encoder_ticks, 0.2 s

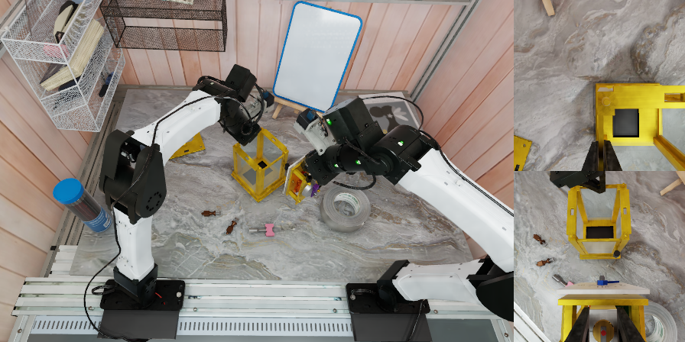R joints 41 72 75 -56 0 0, 245 -88 259, 44 40 -81, 66 -75 -1, 20. L joints -30 112 100 -53 7 17, 401 51 159, 30 -31 -90, -75 -66 -2, 4. Camera -151 41 839, 54 -2 -84, 1 -100 2
2518,2867,2901,1409,2050,2052,20,1710,3325,3187,1443,2128,2246,4

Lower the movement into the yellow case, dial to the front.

2518,2867,2901,1409,2050,2052,0,1708,3323,3181,1455,2133,2231,0
